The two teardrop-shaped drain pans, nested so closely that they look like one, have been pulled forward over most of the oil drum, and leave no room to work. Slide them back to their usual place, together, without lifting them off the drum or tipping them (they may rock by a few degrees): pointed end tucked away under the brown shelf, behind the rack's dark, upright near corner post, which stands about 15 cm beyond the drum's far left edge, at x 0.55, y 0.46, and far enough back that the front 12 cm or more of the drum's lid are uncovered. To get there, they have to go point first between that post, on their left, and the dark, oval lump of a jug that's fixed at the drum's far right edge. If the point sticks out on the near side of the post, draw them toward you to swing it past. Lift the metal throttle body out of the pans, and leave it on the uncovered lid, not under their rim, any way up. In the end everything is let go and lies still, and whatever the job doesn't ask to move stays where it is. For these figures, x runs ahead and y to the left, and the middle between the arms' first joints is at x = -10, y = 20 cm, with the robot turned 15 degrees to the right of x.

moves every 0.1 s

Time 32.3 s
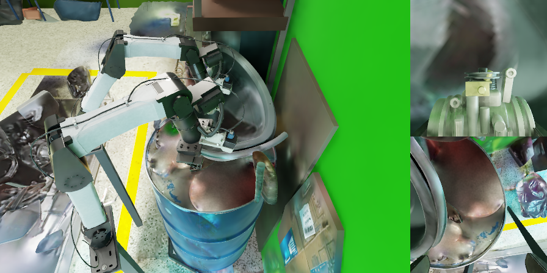C550 R499645352525597506475512404091 L508673434535592481464495407077

L475446481501496488490
L473454481501496489490
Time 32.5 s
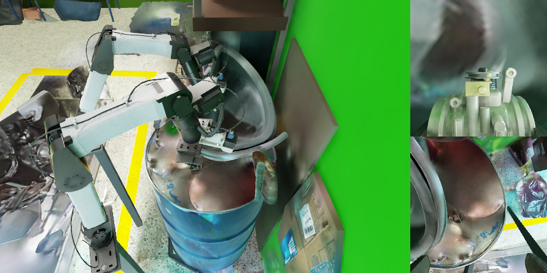C550 R499645352525597506475512404091 L502669431537591482465495406077

L471459481501496490490
L472463481501496490490
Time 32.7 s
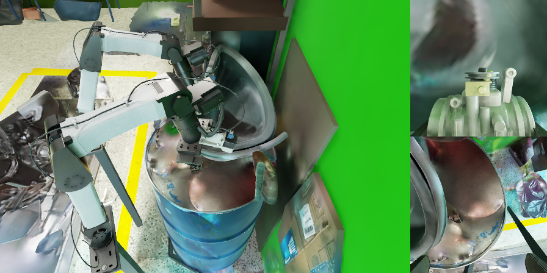C550 R499645352525597506475512404091 L495668428537591483466496406077

L471466481501496490490
L472468481500495490490
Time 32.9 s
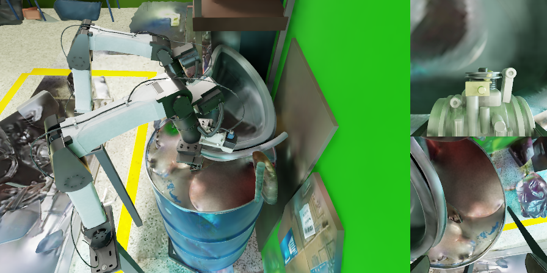C550 R499645352525597506475512404091 L490667425538591483467496406077

L472469481500495490490
L472470482500495490490
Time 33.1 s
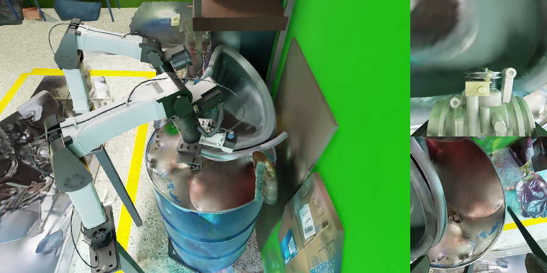C550 R499645352525597506475512404091 L482666421538591484469496405077

L473471482500495490490
L474476483500495490490
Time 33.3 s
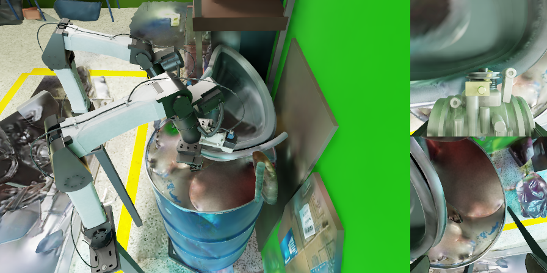C550 R499645352525597506475512404091 L475666418539591485470497405077

L475481483500495490490
L475485483500494491490
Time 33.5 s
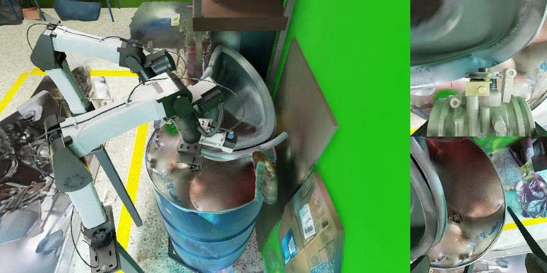C550 R499645352525597506475512404091 L470666415540591486471497404077

L480495486500494492490
L486504489500494491490
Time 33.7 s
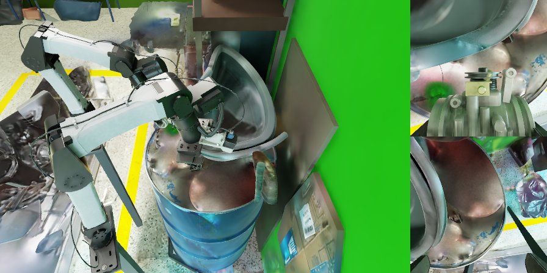C550 R499645352525597506475512404091 L464668412540591486472498404077

L490511491500494492490
L496517495500495493490
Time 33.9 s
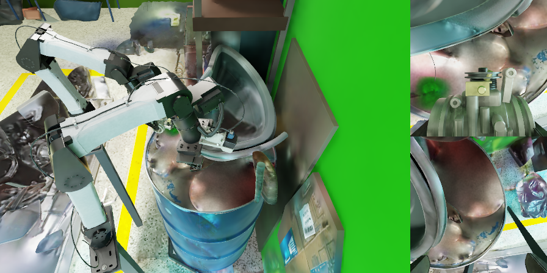C550 R499645352525597506475512404091 L459675410541590487475498403077

L504519497500496493490
L508520499500496492490
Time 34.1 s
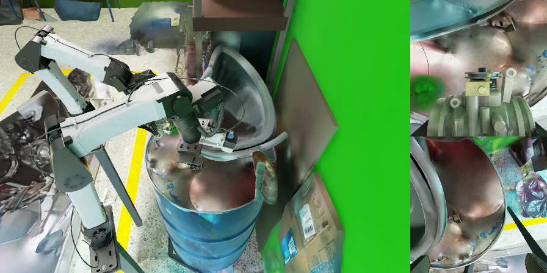C550 R499645352525597506475512404091 L458681410542590488476499403077

L509523499500497493490
L510526500500498495490
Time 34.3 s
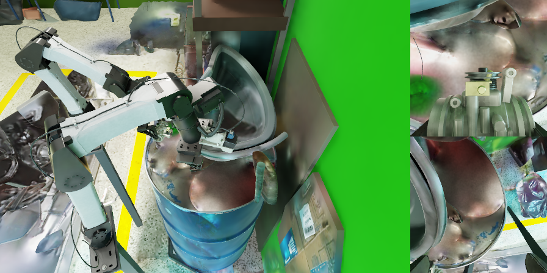C550 R499645352525597506475512404091 L458687410544589489477499403077

L511529500500499496490
L511530500500499497490
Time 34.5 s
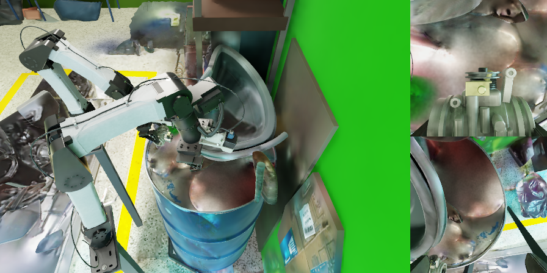C550 R499645352525597506475512404091 L457694410544589489477499403077

L511526500500499496490
L512520500500499496490
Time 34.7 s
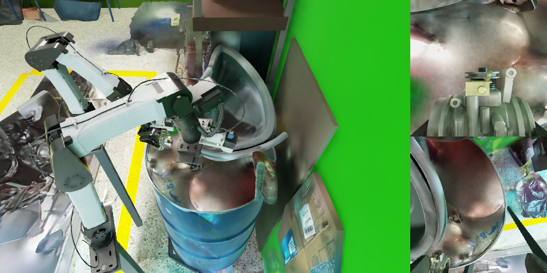C550 R499645352525597506475512404091 L457701410544589489477499403077

L513513500500499496490
L514508499500499496490
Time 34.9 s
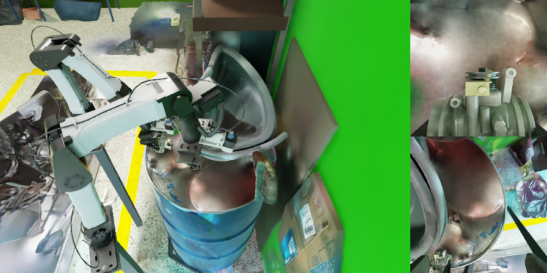C550 R499645352525597506475512404091 L456705410543589489477499403077

L515505499500499495490
L515503499500499495490
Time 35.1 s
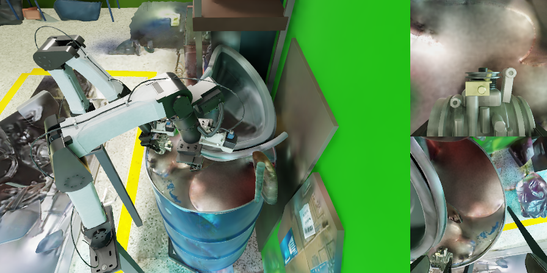C550 R499645352525597506475512404091 L457707410544589489477499403077

L515502499500499495490
L513502500500499496490
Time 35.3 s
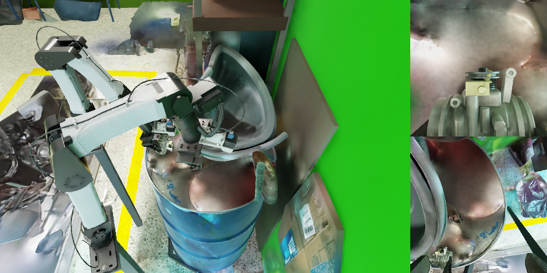C550 R499645352525597506475512404091 L458707410545588489477499403077

L510506500
L507509500
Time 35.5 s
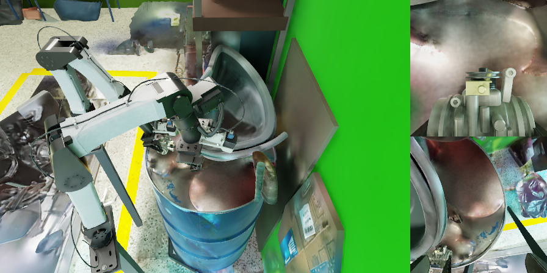C550 R499645352525597506475512404091 L460707410548587489477500403077

L504512500
L502512500
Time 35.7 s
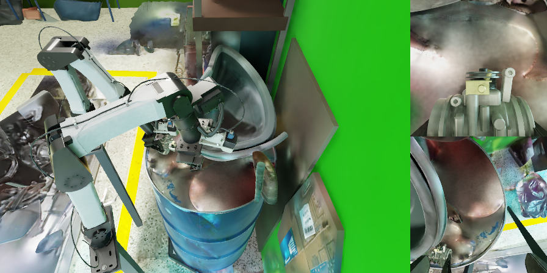C550 R499645352525597506475512404091 L461707410550586489477500403077

L499511500
L498511500501499503490
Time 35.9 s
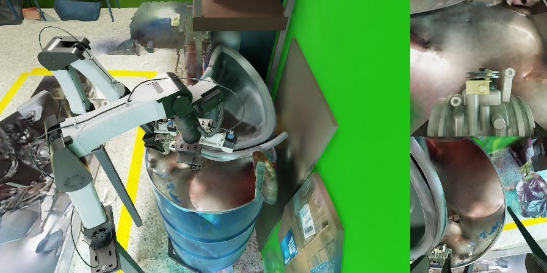C550 R499645352525597506475512404091 L461707410550586489477500403077

L498511500501499503490
L498511500501499503490
L497511500501499503490
L497511500501499503490
L497511500501500504490
L497511500501500504490
L498511500501500503516
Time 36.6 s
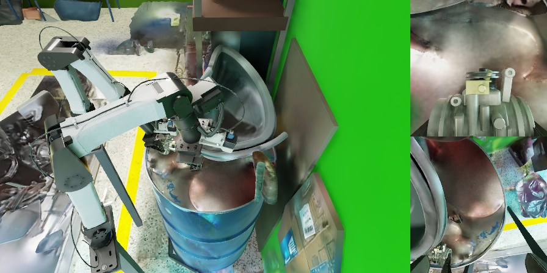C550 R499645352525597506475512404091 L461707410550586489478500403079

L498511500501500503516
L499508500501500503511
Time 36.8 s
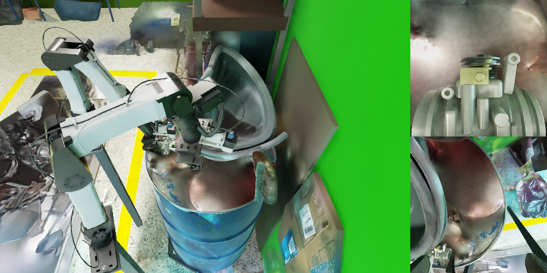C550 R499645352525597506475512404091 L458710410546588489477500403091

L507497500
L509494500500499497500
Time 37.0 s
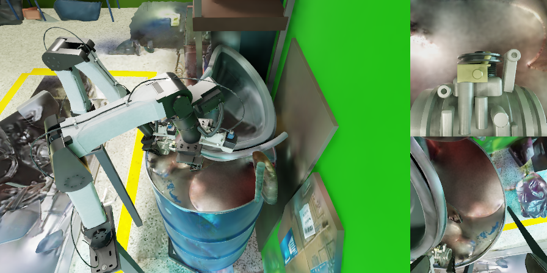C550 R499645352525597506475512404091 L458711410545589489477499403092

L509494500500499497500
L500477502
L491461504
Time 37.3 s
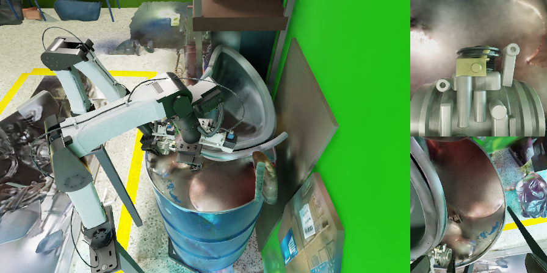C550 R499645352525597506475512404091 L456710410543590489477499403092

L487442505499500495500
L489434506499500493500
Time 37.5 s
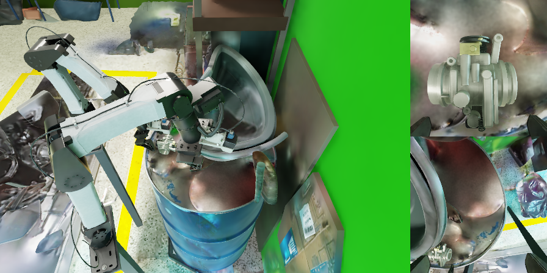C550 R499645352525597506475512404091 L451701410542590489477499403092

L490433507500500493500
L492433507500500493500
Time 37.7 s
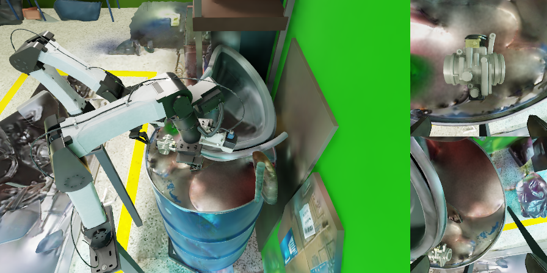C550 R499645352525597506475512404091 L448691411543590490478499402092

L499453505499500493500
L505473503499500494500
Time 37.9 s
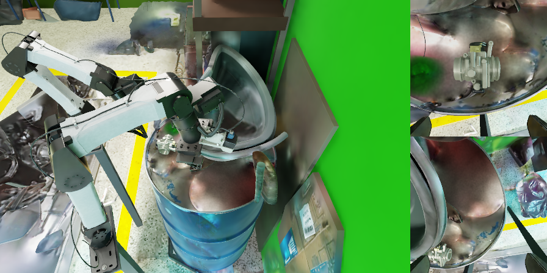C550 R499645352525597506475512404091 L448684412546588490478500402092

L503491502
L501495501
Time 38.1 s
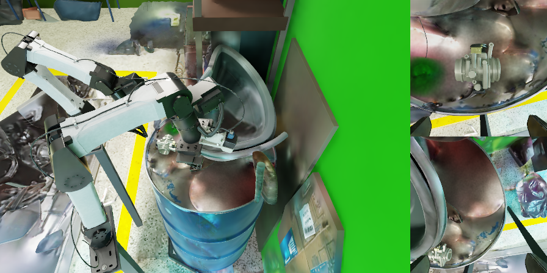C550 R499645352525597506475512404091 L448683412546588490478500402092

L502495501
L502494501
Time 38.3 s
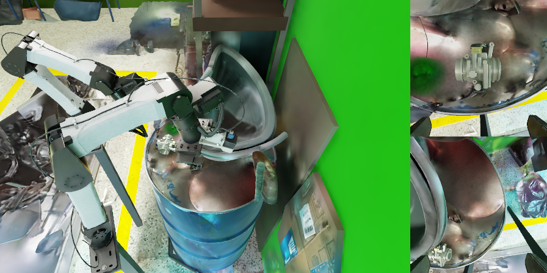C550 R499645352525597506475512404091 L448683412546588490479500402092

L502495501
L502495500
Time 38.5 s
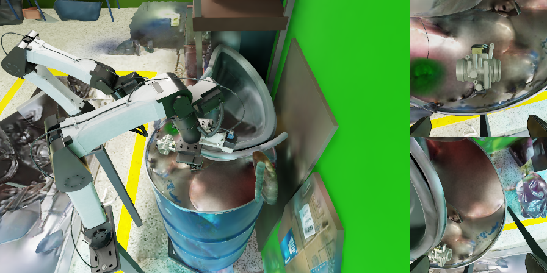C550 R499645352525597506475512404091 L448683412547588490478500402092

L501497500
L500497499
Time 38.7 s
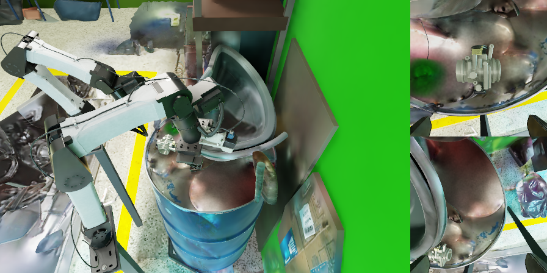C550 R499645352525597506475512404091 L448682412547588489478500402092

L500498500
hold
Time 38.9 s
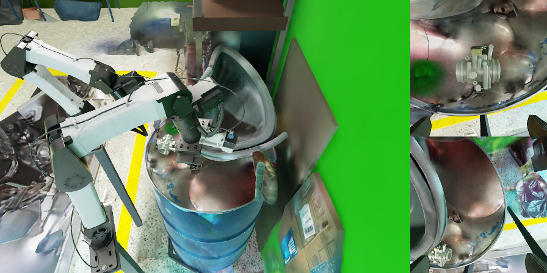C550 R499645352525597506475512404091 L448682412547587489478500403092

hold
hold
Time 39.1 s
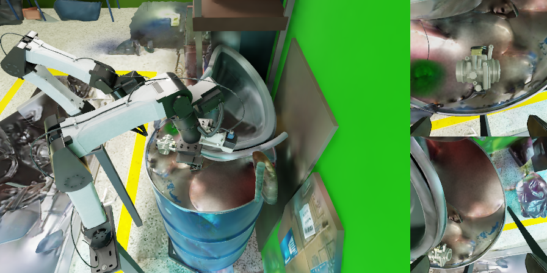C550 R499645352525597506475512404091 L448682412547587489478500403092

hold
hold
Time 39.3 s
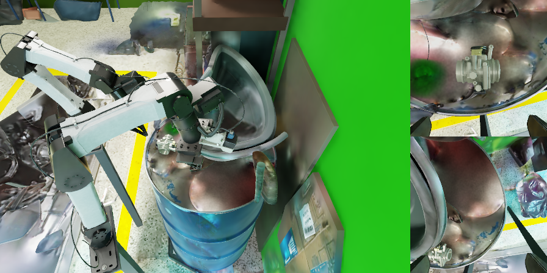C550 R499645352525597506475512404091 L448682412547587489478500403092

hold
hold
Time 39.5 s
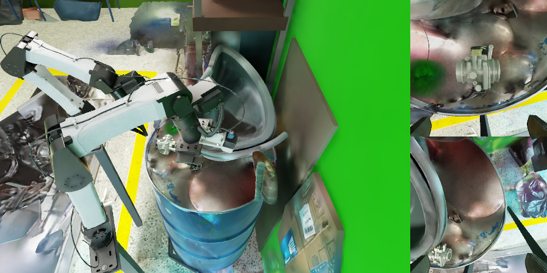C550 R499645352525597506475512404091 L448682412547587489478500403092

hold
hold
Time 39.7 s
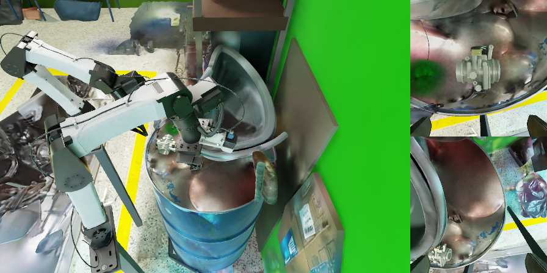C550 R499645352525597506475512404091 L448682412547587489478500403092

hold
hold
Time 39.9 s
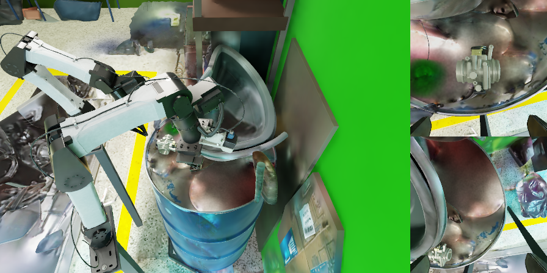C550 R499645352525597506475512404091 L448682412547587489478500403092

hold
hold
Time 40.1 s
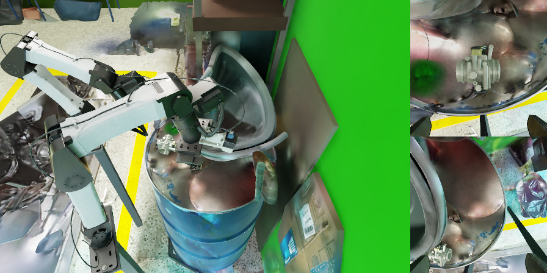C550 R499645352525597506475512404091 L448682412547587489478500403092

done
